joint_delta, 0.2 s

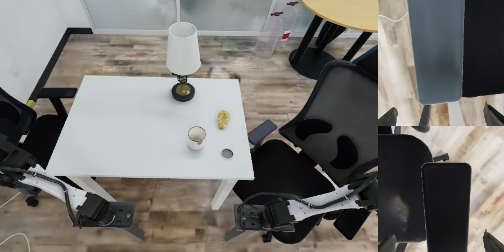R joints -82 135 95 -39 -5 -30, 78 -785 -46, 12 -19 -97, -79 -62 2, 91. L joints 68 142 99 -36 -3 -15, 179 774 -80, 2 21 -98, 99 -12 -1, 91. Camera -155 3 883, 55 -1 -83, 2 -100 2

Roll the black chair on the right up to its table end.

R492529521507480481501 L500500500500500500501
